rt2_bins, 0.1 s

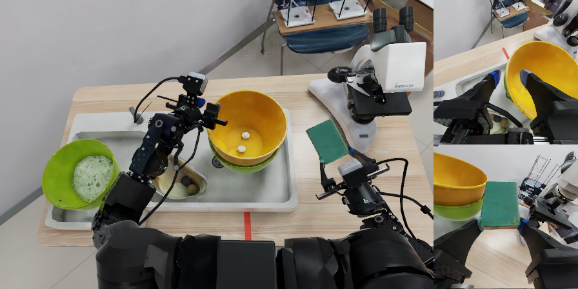R 279 -210 204, 94 28 -21, 34 -89 30, 55. L 411 94 239, 69 -38 -61, -42 -90 9, 38. Camera -4 10 864, 43 9 -90, 2 -100 -9

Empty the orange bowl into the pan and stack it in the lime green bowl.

0 128 128 128 128 128 128 221 129 129 121 128 128 128 157
